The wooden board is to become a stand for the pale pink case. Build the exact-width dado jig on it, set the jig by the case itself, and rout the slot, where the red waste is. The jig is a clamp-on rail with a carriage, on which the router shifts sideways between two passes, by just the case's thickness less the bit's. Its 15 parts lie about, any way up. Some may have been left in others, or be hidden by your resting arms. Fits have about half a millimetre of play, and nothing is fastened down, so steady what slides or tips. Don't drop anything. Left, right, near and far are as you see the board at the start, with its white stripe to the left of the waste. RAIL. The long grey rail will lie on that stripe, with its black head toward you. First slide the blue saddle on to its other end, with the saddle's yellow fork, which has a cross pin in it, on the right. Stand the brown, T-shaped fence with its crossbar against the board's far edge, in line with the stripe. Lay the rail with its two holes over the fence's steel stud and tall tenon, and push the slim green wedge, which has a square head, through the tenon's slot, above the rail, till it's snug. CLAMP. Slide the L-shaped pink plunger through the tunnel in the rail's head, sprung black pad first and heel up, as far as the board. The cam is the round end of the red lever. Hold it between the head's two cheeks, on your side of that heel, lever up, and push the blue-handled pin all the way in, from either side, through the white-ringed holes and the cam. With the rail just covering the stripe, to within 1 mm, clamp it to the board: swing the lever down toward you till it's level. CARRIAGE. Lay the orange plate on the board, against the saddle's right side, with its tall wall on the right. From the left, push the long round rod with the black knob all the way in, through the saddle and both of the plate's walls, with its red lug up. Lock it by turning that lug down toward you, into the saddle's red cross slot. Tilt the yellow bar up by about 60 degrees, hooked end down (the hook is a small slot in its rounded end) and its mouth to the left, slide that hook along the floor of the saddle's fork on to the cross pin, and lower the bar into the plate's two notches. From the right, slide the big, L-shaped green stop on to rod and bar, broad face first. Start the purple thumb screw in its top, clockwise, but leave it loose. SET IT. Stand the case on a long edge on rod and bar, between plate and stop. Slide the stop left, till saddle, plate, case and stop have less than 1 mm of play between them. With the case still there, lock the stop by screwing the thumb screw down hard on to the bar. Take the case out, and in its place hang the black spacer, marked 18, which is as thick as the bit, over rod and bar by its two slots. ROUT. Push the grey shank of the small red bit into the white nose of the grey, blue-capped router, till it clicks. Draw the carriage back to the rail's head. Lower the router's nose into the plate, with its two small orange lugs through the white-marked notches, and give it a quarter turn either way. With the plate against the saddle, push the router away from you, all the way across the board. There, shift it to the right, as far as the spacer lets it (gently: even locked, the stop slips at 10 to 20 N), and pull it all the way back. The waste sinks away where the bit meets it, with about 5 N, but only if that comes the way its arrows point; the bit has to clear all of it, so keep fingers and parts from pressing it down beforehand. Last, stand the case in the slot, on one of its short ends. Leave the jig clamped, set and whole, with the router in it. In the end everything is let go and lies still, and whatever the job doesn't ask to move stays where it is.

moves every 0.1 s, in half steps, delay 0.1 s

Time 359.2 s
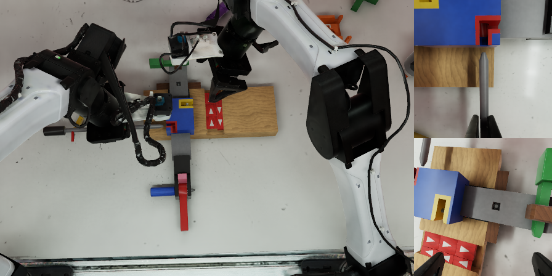C571 R505700347460588475477517596091 L471699324529596504508502400008

L499508496
L499508494
L499508494
L499508494
L499508496
L499506496
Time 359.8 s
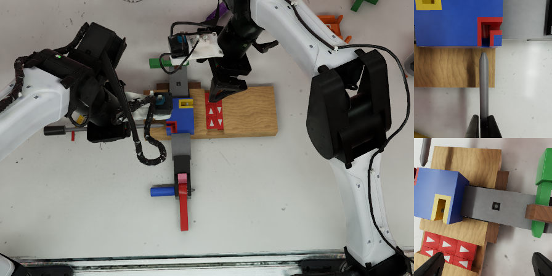C571 R505700347460588475477517596091 L471699324529596504508501400008

L500504498
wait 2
L504500499
L508500500500502500494
L513500501
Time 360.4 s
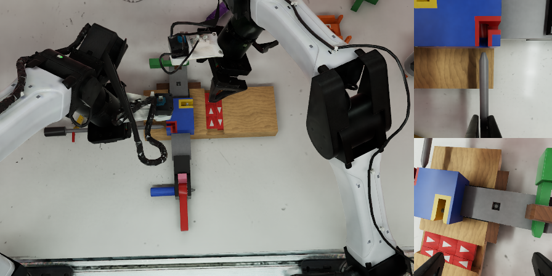C571 R505700347460588475477517596091 L471700323529596503508501400008

L517498504
L518496506
L522494507
L524496506
